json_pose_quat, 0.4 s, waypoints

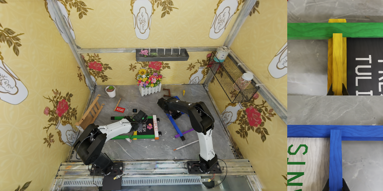R 369 -216 59, 26 -64 -72, -93 -36 -1, 14. L 269 135 67, 46 5 -89, 2 -100 -5, 10. Camera -140 64 889, 65 0 -76, -1 -100 -1
{"right": {"position": [0.369, -0.216, 0.059], "rotation": [0.206, 0.764, -0.527, 0.310], "gripper": 0.014}, "left": {"position": [0.269, 0.135, 0.067], "rotation": [0.027, -0.972, -0.005, -0.234], "gripper": 0.010}}

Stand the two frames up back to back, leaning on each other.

{"right": {"position": [0.373, -0.216, 0.105], "rotation": [0.188, 0.757, -0.534, 0.327], "gripper": 0.000}, "left": {"position": [0.277, 0.129, 0.101], "rotation": [0.008, -0.965, -0.018, -0.262], "gripper": 0.000}}
